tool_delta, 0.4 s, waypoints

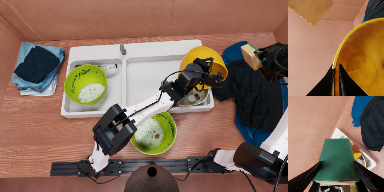R 379 518 346, -18 68 71, 49 69 -53, 55. L 248 602 394, 69 13 71, -1 99 -17, 6. Camera 887, -3 93 38, 100 4 0

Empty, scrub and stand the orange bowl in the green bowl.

R500500500500500500460 L531502456524506528494
